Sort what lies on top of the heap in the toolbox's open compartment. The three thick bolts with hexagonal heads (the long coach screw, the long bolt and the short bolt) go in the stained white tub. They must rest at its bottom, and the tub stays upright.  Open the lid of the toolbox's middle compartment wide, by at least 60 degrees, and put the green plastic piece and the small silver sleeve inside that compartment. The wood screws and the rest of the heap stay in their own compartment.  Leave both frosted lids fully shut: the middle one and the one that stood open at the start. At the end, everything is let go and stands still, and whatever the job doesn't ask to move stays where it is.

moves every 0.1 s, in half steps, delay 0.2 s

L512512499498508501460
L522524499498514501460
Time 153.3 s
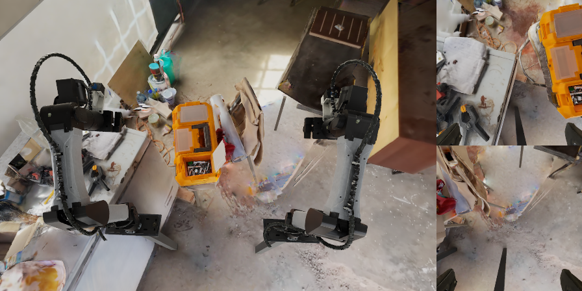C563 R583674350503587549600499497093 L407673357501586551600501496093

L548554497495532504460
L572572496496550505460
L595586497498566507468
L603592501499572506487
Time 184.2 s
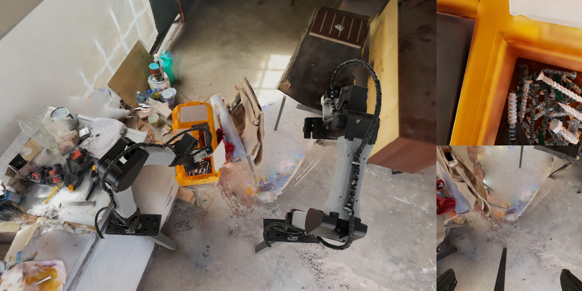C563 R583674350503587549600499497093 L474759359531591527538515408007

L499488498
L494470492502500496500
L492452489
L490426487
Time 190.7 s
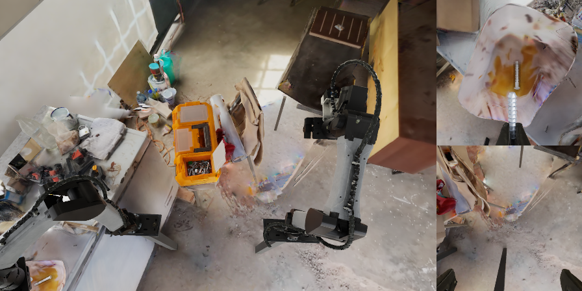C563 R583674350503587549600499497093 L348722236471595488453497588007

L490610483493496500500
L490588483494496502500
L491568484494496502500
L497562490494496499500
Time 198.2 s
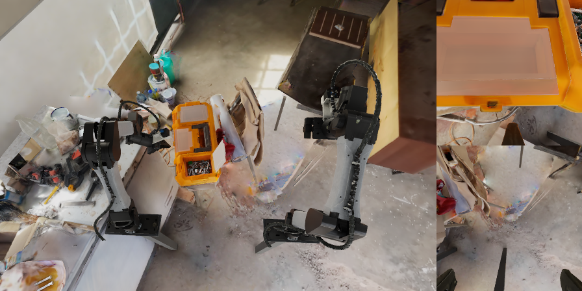C563 R583674350503587549600499497093 L442755376573568508513499401000

L515492496499502488500
L515492494496502488500
L515492494496502488500
L514494492497502490500
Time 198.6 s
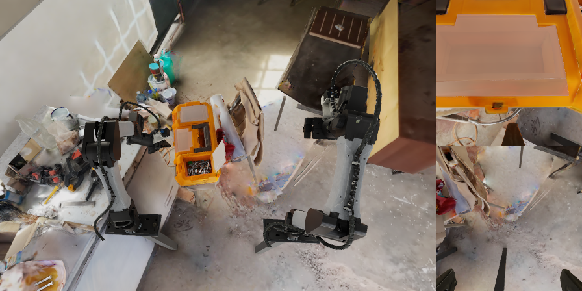C563 R583674350503587549600499497093 L442755377573568510513500401000

L511496494497502492500
L506496495
L502498496
hold
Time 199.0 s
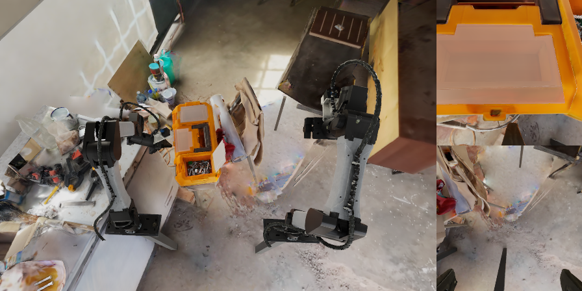C563 R583674350503587549600499497093 L444754377576564508512499401000

hold
hold
hold
hold
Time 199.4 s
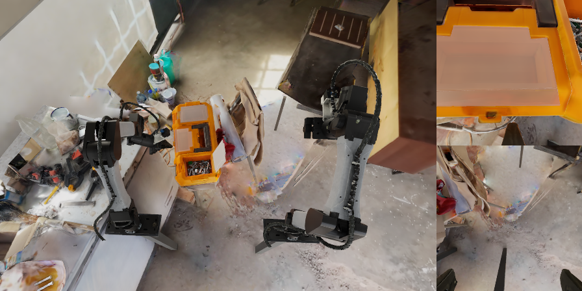C563 R583674350503587549600499497093 L444754376576564507512497401000

L498500504
L498500504
L498500504
L498500504
L510502500
L519504496
L528504497
L531504495
L520502497
L509500498
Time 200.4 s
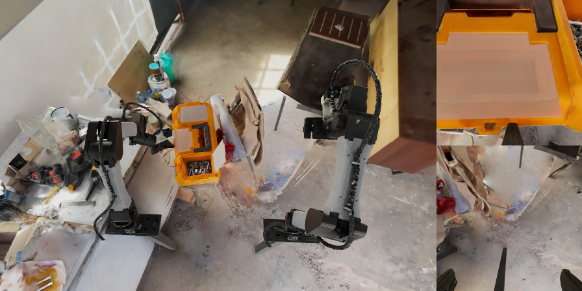C563 R583674350503587549600499497093 L448754376577564507510498401000

L510492497
L515484496
L518472497
L520458497
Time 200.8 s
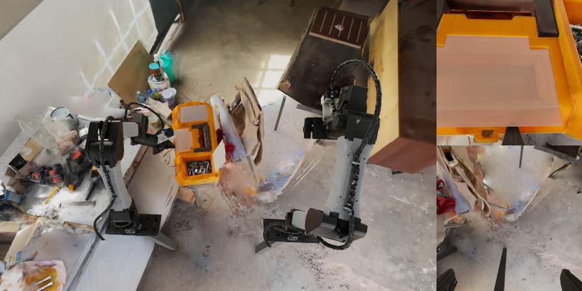C563 R583674350503587549600499497093 L448754376577564507512496401000

L522444499
L520434500
L527420502
L536410508
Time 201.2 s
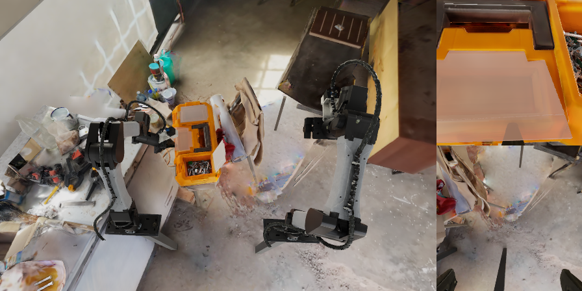C563 R583674350503587549600499497093 L451750376576564506511497401000

L556414511
L566422511
L566446511500494503500
L558462511500492503500
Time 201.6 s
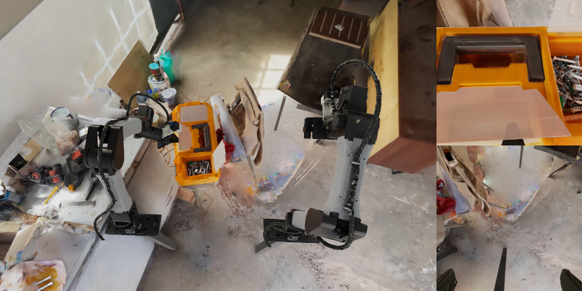C563 R583674350503587549600499497093 L459739377577563505509498400000

L545474517502490503500
L536478521505490504500
L518478524508490504500
L508478524510492503500
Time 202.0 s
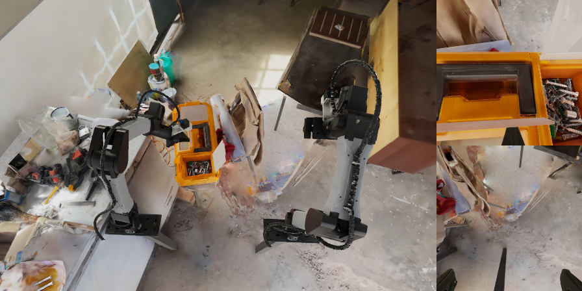C563 R583674350503587549600499497093 L468737375577564502509493401000

L500480523510492503500
L497480520511494502500
L497480520511496502500
L498482517511496502500
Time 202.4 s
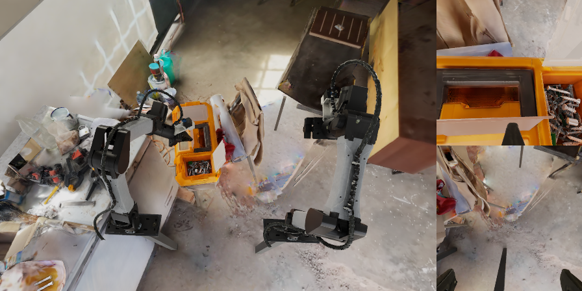C563 R583674350503587549600499497093 L469737376577564503510492401000

L498482514510496503500
L498484511508496501500
L499488508
L500496503
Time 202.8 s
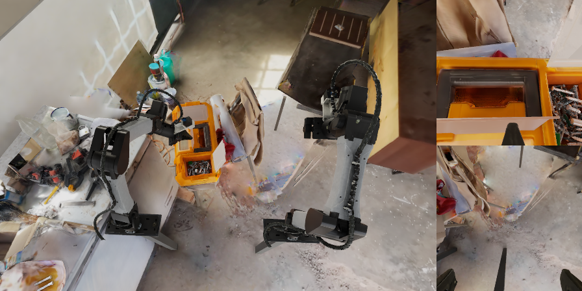C563 R583674350503587549600499497093 L469735378576565507512496401000

hold
L500504497
L500504497
L500504497
L500504497
L500504497
L500504497
L500504497
L500504497
L488500491497492502500
L478498487494482505500
L460494477490464507500
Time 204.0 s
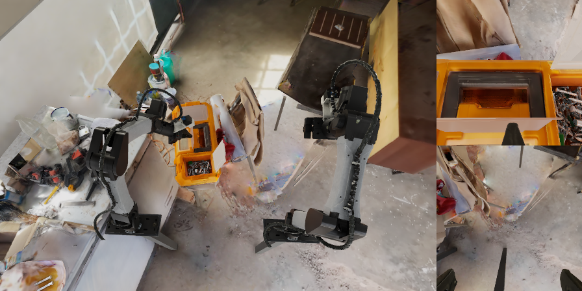C563 R583674350503587549600499497093 L469734378576565508513498401000

L451484474489452508500
L452486473489446508525
L454490479489444508525
L466500485486436511517
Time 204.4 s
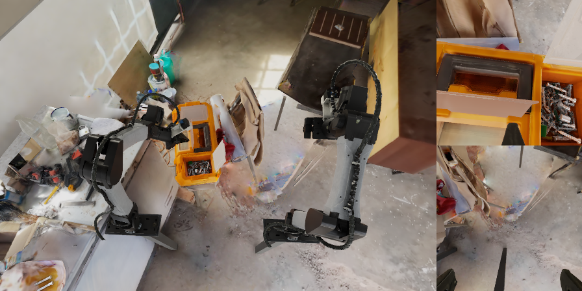C563 R583674350503587549600499497093 L464732372571568517530493405008

L476506488482430513500
L484508489481422514500
L487510490481416514500
L484512489481410514500
